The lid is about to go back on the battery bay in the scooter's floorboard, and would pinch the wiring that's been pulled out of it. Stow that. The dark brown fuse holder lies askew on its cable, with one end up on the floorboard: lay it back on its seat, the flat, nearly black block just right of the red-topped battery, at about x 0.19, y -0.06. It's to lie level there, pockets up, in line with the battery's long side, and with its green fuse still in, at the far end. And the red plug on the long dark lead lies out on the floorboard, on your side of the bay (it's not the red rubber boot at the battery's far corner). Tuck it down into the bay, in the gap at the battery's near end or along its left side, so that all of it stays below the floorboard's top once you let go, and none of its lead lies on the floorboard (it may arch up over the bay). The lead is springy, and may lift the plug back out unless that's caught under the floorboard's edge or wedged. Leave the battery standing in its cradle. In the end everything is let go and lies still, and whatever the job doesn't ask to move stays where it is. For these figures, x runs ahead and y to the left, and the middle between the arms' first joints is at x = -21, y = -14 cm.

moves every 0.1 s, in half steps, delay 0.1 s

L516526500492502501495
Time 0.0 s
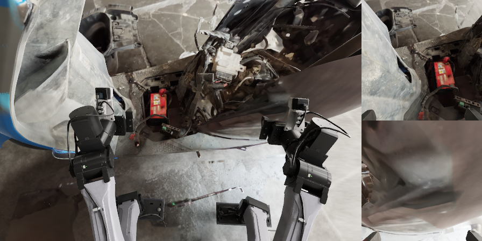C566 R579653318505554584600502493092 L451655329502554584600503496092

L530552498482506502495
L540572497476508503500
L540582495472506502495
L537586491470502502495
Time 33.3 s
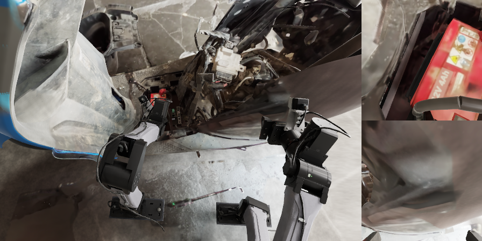C566 R579653318505554584600502493092 L469727356478579558588490547008

L503498441467510498493
L503512445467510498493
L503532445467508498493
L503544445468508500493
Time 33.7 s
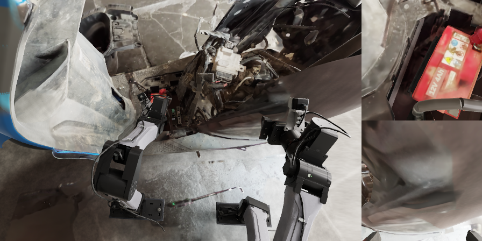C566 R579653318505554584600502493092 L470721355479579557588490546008

L504544449470508500493
L504544451472508500493
L502542453472508500493
L502540455474508499493
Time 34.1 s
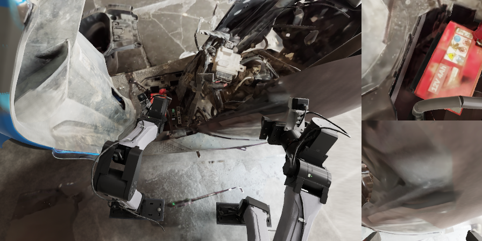C566 R579653318505554584600502493092 L470722353479581555588492546008

L501536462478506499493
L500530468482504500493
L499526474486502502493
L497522480490502501493
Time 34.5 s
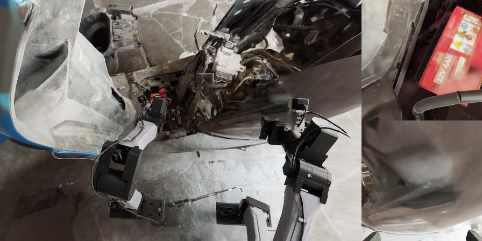C566 R579653318505554584600502493092 L470724350480585550589494545008

L498518486492502501493
L498516488494502503493
L497514490
L497514490
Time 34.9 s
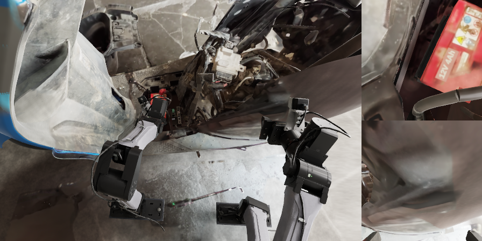C566 R579653318505554584600502493092 L470725349481585548589495545008

L497514490
L497512492
L499508496
L500506498
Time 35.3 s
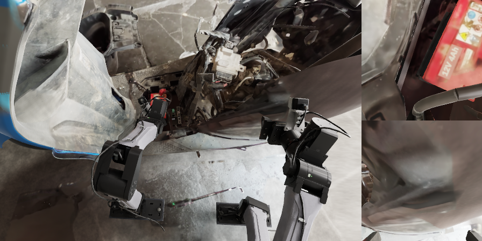C566 R579653318505554584600502493092 L469726348480586547589496545008

hold
hold
hold
hold
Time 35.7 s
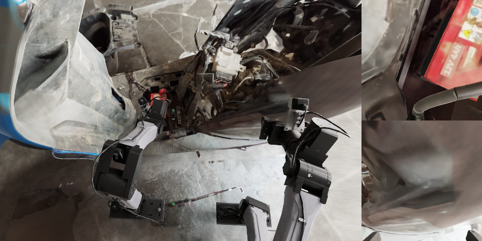C566 R579653318505554584600502493092 L469727348480586546589496545008

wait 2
L502512502
L502528502
L502538502
L504540503
L505534509506500497493
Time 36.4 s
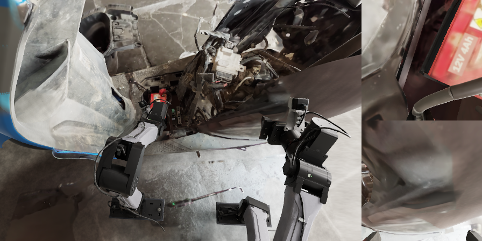C566 R579653318505554584600502493092 L469732346480587544589498545008

L507528509506500497493
L507522509506500497493
L507510509506500497493
L507510505
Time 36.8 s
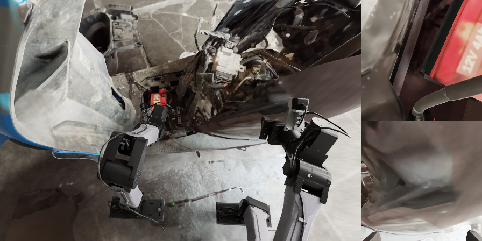C566 R579653318505554584600502493092 L469737347480587545589497545008

L504514501
L504518499
L504522498
L503524494
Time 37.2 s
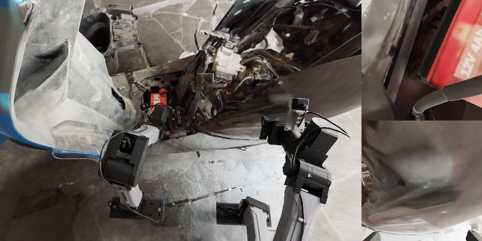C566 R579653318505554584600502493092 L470738348481586547590496544008

L501520490
L500518488
L498516486
L498516486
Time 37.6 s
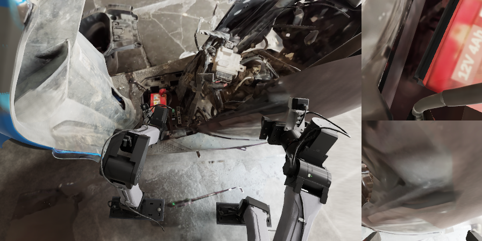C566 R579653318505554584600502493092 L470739349481585549590495544008

L498516486
L498516486
L498514486
L498514486494498501493
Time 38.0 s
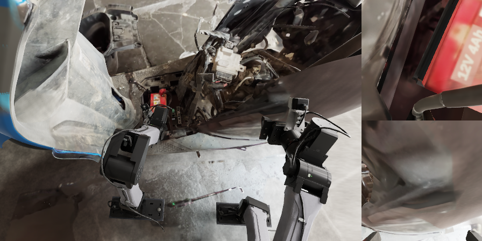C566 R579653318505554584600502493092 L470739349481585549589494544008

L496512486494500503493
L496512486494500503493
L496512486494500503493
L496512486492500501493
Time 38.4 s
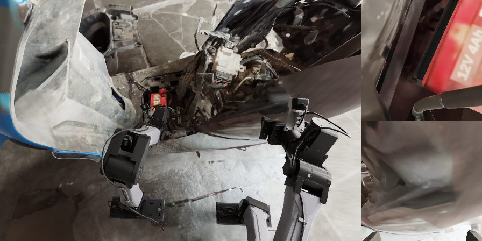C566 R579653318505554584600502493092 L470739349481585549589494545008

L496512486492500501514
L494512485492500501513
L494512485492500503510
L485514480491498505500
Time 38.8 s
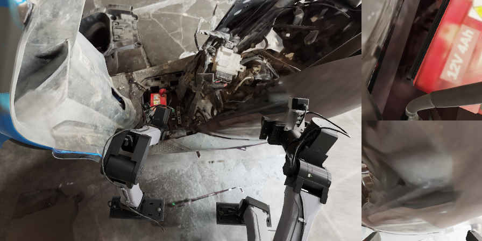C566 R579653318505554584600502493092 L472739350483584551590492543019

L485514480491498505500
L485514480490498503500
L487506479490498503500
L489500479490498503500
L491494477490498503500
L491486479490498503500
L493480479490498503500
L495474478490498503500
L497468476490498503500
L497462478493498505500
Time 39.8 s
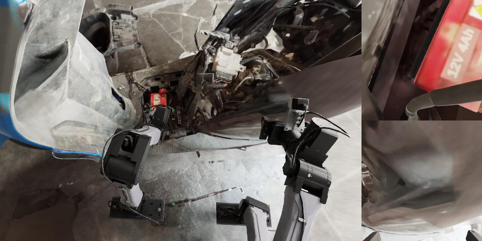C566 R579653318505554584600502493092 L472739349483585550590493544020

L499450476495498505500
L503438475
L507414475494506503507
L509394479492512501507
